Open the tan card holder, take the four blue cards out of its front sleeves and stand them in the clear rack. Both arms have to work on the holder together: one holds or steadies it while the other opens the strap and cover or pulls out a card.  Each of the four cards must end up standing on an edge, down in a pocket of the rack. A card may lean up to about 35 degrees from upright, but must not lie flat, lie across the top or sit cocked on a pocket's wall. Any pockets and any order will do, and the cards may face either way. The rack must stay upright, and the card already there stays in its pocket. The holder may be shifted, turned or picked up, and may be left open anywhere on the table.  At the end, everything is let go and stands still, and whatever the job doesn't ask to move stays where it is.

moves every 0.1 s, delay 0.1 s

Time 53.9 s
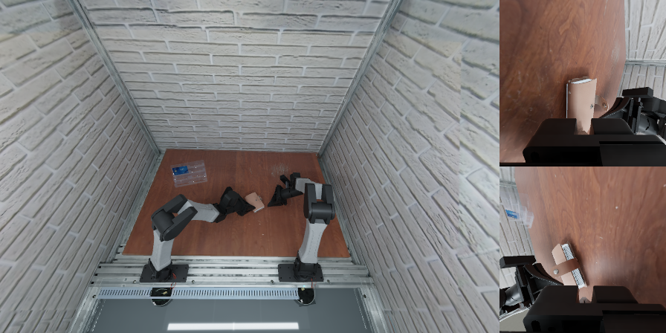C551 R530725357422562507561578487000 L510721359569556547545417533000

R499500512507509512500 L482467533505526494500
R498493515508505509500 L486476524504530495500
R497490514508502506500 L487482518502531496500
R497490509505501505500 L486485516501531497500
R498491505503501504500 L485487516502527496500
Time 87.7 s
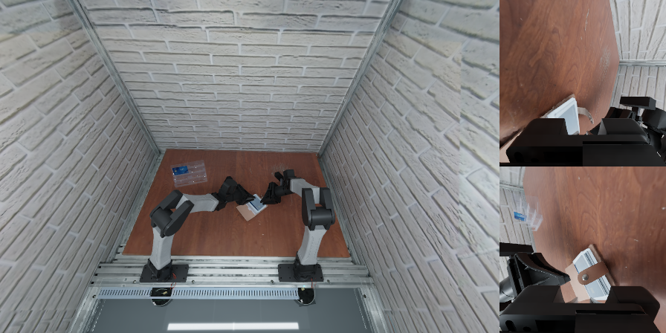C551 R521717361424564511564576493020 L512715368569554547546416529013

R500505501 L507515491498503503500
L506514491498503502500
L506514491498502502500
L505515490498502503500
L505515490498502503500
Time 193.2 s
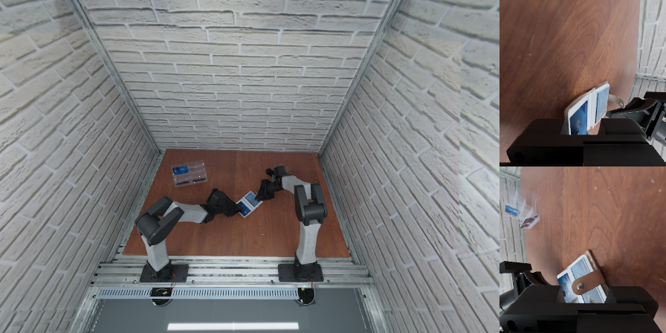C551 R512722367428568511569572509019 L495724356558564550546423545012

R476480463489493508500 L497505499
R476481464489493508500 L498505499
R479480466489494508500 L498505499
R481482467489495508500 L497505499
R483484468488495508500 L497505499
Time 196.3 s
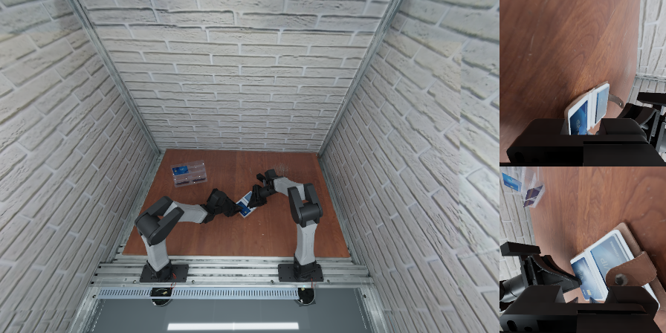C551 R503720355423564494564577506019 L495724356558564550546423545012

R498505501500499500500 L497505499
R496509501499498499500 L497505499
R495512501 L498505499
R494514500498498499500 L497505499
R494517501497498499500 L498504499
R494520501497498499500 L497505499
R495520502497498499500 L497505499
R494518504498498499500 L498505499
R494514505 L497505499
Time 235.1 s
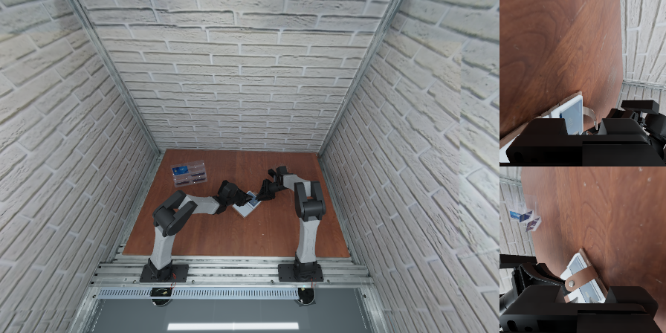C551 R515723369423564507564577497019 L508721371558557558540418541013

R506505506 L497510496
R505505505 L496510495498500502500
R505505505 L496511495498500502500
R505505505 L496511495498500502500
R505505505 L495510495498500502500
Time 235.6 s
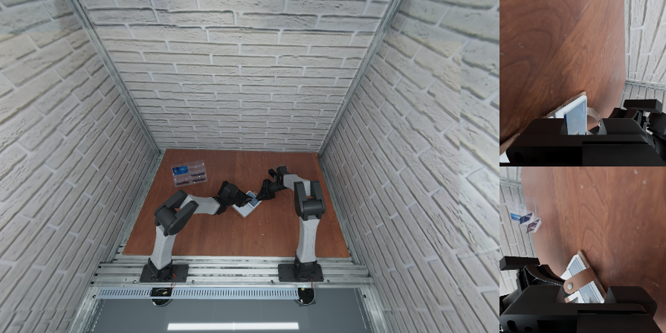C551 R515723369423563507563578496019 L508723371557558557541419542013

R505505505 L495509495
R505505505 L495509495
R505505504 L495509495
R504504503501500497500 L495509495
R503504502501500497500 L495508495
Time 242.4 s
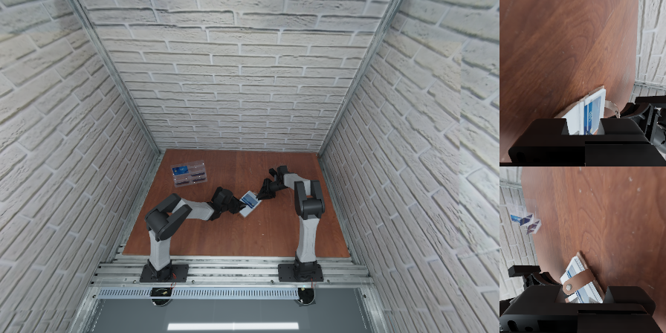C551 R515723370423563507563578495018 L500726362553564555544424547011

R501503500 L513474516506501494500
R501503500 L515473518507501494500
R501503500 L515473519507501493500
R501503500 L515473519508501493500
R501503500 L515473519508501493500
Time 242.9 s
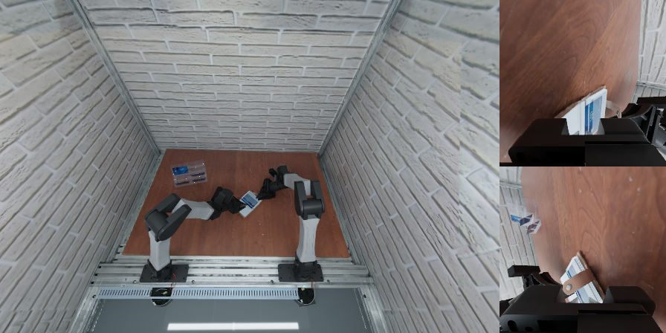C551 R515723370423563507563578495018 L500726362552566554545425548011

R501503500 L515473519508501492500
R501503500 L515473519508501492500
R501503500 L515473519508501492500
R501503500 L515473519508501492500
R501503500 L515473519508501492500
R501503500 L515473518508501492500
R501503500 L515473519508501492500
R501503500 L515473519509501492500
R501503500 L515473519508501492500
R501503500 L515473519508501492500
R501503500 L515473519509501492500
R501503500 L500500500500500500500
R501503500
R501503500
R501503500 L501498501
R501503500 L501493501502500499500
R501503500 L500488501502500498500
R501503500 L500484501503500497500
R501503500 L501479502504500497500
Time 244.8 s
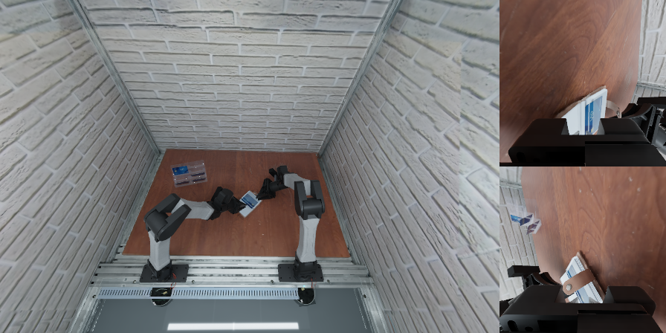C551 R515723370423563507563578495018 L499726361552566554545425549011

R501503500 L502475504505500496500
R501503500 L504471505506500495500
R501503500 L505472506506500495500
R501503500 L507473508506500494500
R501503500 L509473510507500494500
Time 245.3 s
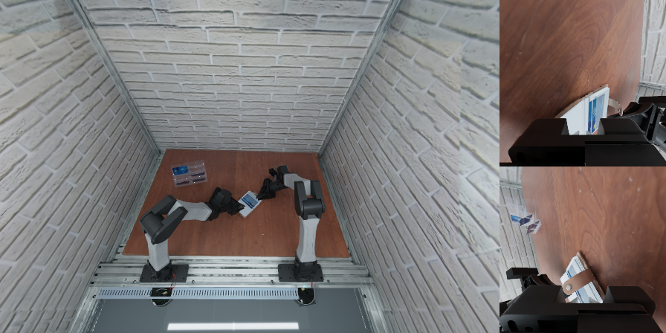C551 R515723370423563507563578495018 L497725359551568553546427550011

R501503500 L510473511507500493500
R501503500 L510473511507500493500
R501503500 L510473511507500493500
R501503500 L510474511507500493500
R501503500 L510475511507500493500
R501503500 L510475512507500493500
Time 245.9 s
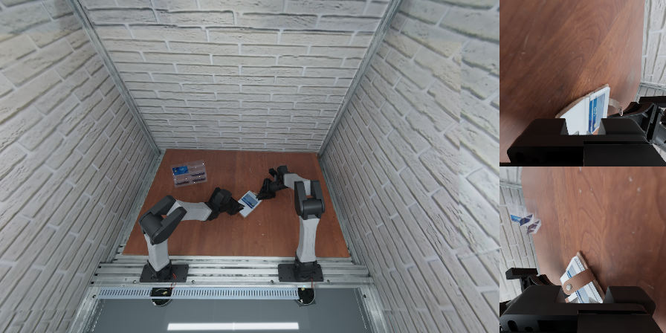C551 R515723370423563507563578495018 L497725359550568553546427550012

R501503500 L510476512507500493500
R501503500 L510477511507500493500
R501503500 L509480511507500494500
R501503500 L509483510506501494500
R501503500 L508486509505500495500
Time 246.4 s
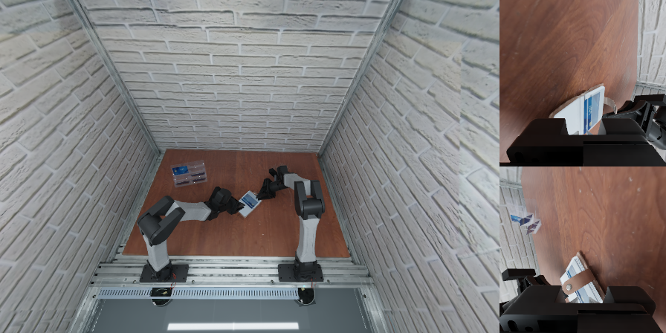C551 R515723370423563507563578495018 L498722360552565555544424548012

R501503500 L506489507504500497500
R501503499 L505492505502501498500
R501503500 L503494504
R501503500 L502497502
R501503500
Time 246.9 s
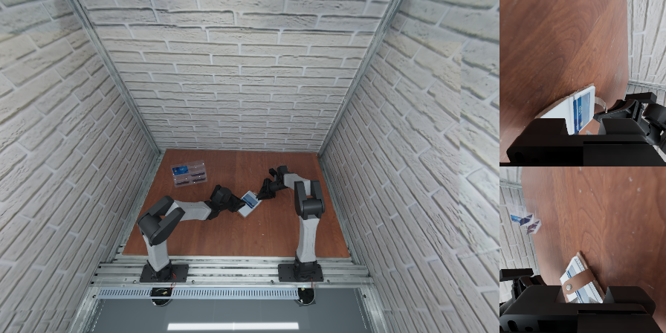C551 R515723370423563507563578495018 L500718362554561557542421545012

R501503500 L499502499
R501503499 L498503499
R501503500 L499503499
R501503500 L499503498
R501503500 L500502498
R501503500 L499502498
R501503500 L499502498
R501503500 L499502498
R501503500 L500502498
R501503500 L506503506500500499500
R501503499 L516506520502500497500
R501503500 L521509527503501497500
R501503499 L516514521
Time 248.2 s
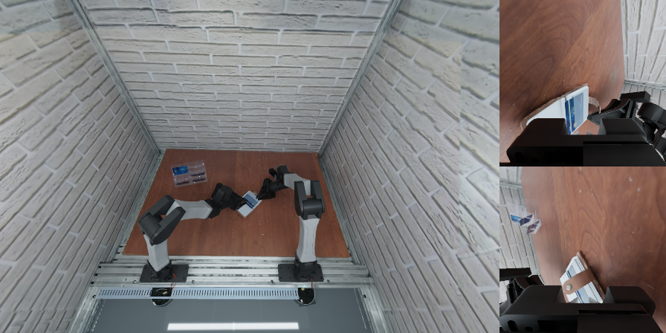C551 R515723370423563507563578495018 L504716366557558558540419542012

R501503500 L506516509
R501503500 L500512503
R501503500 L500511503
R501503500 L500511503
R501503500 L499511503
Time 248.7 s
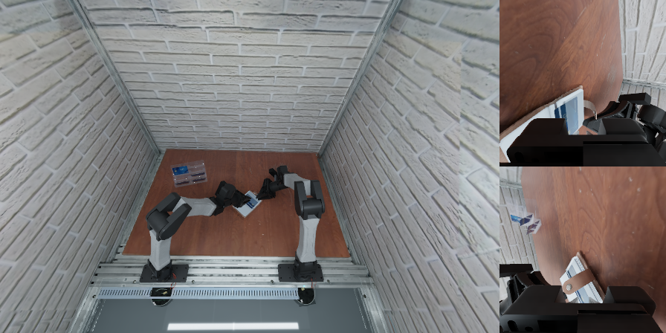C551 R515723370423563507563578495018 L506718368557558558540418541012

R501503500 L499510503
R501503500 L499506502
R501503500 L499502502
R501503500
R501503500
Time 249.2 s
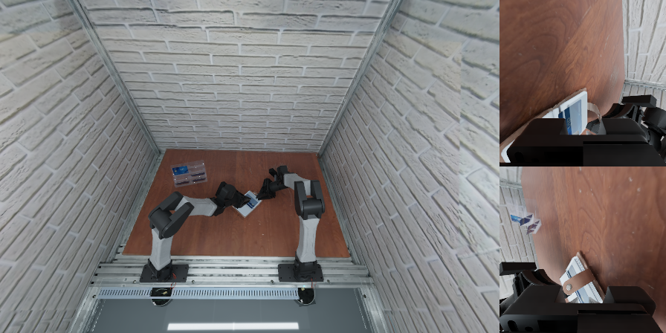C551 R515723370423563507563578495018 L506720368557558558540419542012

R501503500
R501503499
R501503499
R501503500 L499505499
R501503500 L498508498499499501500
R501503499 L497511497498499501500
R501503499 L496512496497499502500
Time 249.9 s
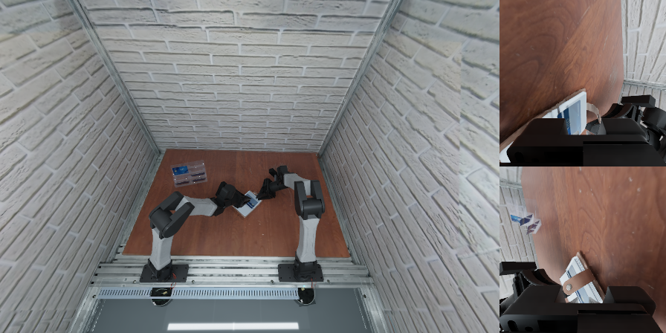C551 R515723370423563507563578495018 L506721369557558558540418542012

R501503500 L496511496497499502500
R501503500 L495512496497499502500
R501503499 L495514495497499502500
R501503500 L495514495497499502500
R501503499 L495512495497499502500
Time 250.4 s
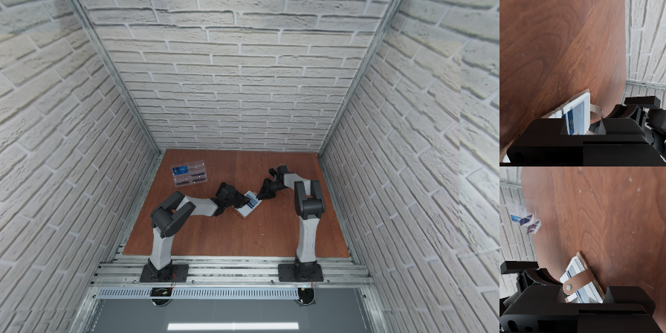C551 R515723370423563507563578495018 L506723368557559557541419543012

R501503500 L495509496
R501503500 L496507496
R501503500 L495507496
R501503500 L496507496
R501503500 L496507496
R501503499 L496507496
R501503499 L496506496
R501503499 L497505497
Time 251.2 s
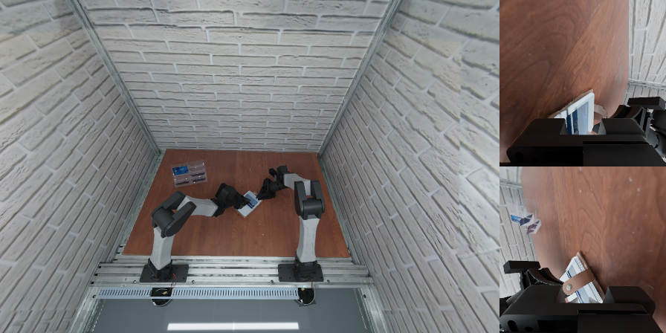C551 R515723370423563507563578495018 L505724368556560557542420543012

R501503499 L498504498
R501503500 L498504498
R501503500 L498503498
R501503500 L498503498
R501503499 L499503498
R501503500 L499503498
R501503500 L499503498
R501503499 L499503498
R501503499 L499503498
R501503500 L499503498
R501503500 L497503496
R501503500 L495504493
R501503499 L493504491498501502500
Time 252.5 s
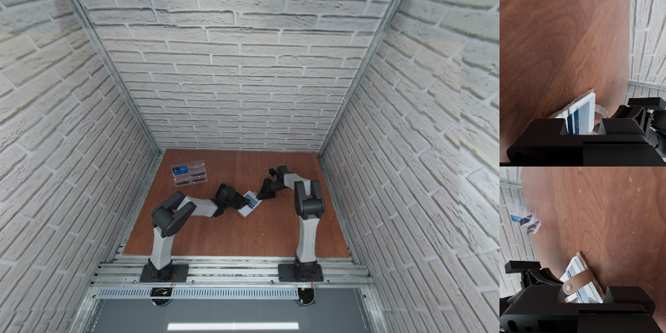C551 R515723370423563507563578495018 L505724368556560557540420544012

R501503500 L491505489498501503500
R501503499 L490505488497501504500
R501503500 L489505487497501504500
R501503499 L489506487497501504500
R501503499 L489506487497501504500
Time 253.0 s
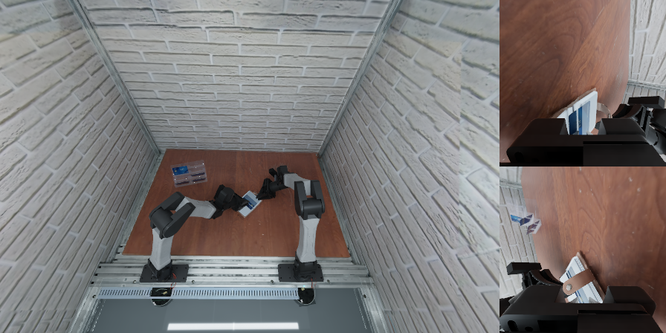C551 R515723370423563507563578495018 L503724366556560557540420544012

R501503500 L490506489497501504500
R501503500 L490506489497501504500
R501503500 L489506488497501504500
R501503500 L489506489497500504500
R501503500 L491506491497500504500
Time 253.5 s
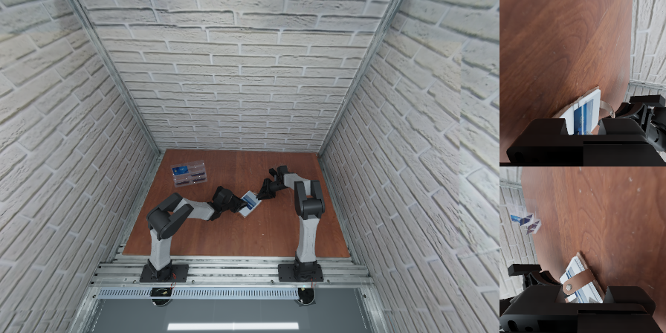C551 R515723370423563507563578495018 L501725363556560557541420545012

R501503500 L493505493497501504500
R501503500 L494505494497501504500
R501503500 L494505494497501504500
R501503500 L494505495497501504500
R501503500 L494505495498501504500
R501503499 L495505496498500503500
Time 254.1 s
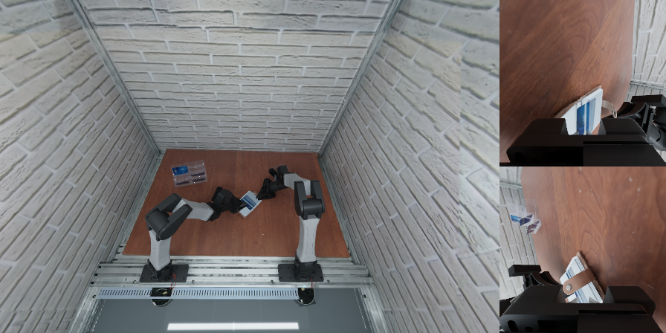C551 R515723370423563507563578495018 L500726362555562556542422546012

R501503499 L497502498
R501503499 L497502498
R501503499 L499502498
R501503499 L499502499
R501503499 L500502499
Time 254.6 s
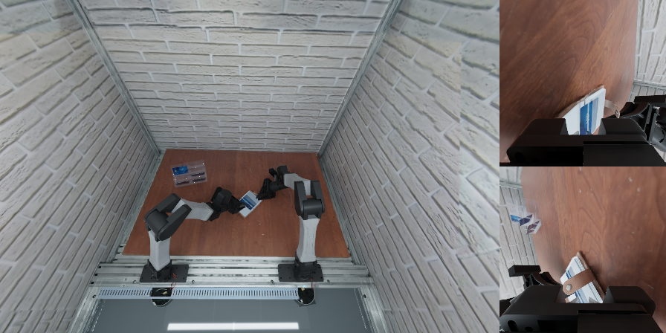C551 R515723370423563507563578495018 L500725362554563555543423547012

R501503499 L500502499
R501503499 L500502499
R501503499 L500502499
R501503499
R501503500
R501503499
R501503499
R501503500
R501503499 L500496499501501500500
R501503499 L499491499502501499500
R501503499 L499487499
R501503500 L500482500503500497500
R501503500 L502478502504500496500
R501503499 L503474504505500495500
R501503499 L505474506505500495500
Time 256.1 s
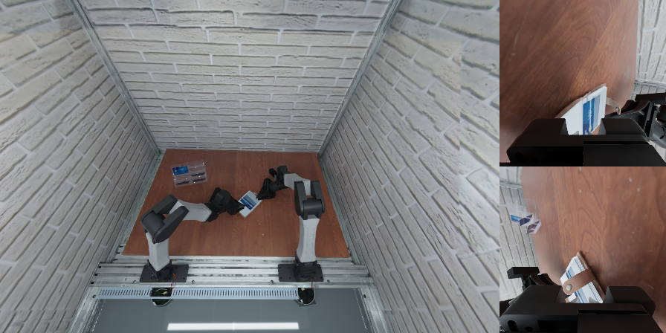C551 R515723370423563507563578495018 L497725359554565554545424547012

R501503499 L507475508506499494500
R501503499 L508475510506499493500
R501503499 L509475511506499493500
R501503499 L510475511506499493500
R501503499 L510475512506499493500
R501503499 L510475512506499493500
